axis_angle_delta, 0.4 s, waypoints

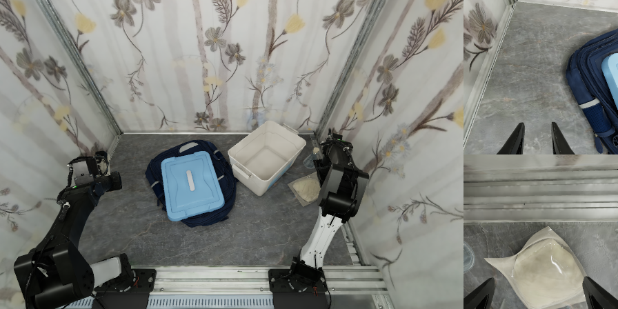R 384 -478 72, 5 -14 -99, -100 0 -5, 92. L 327 401 162, 68 13 -72, 19 -98 1, 30. Camera -134 -64 880, 63 -1 -77, 0 -100 1

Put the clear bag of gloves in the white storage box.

right position: -0.6 0.5 -5.7; rotation: 0.36 0.92 0.13 2.8; gripper: 9.4
left position: 0.0 0.0 0.0; gripper: 3.0
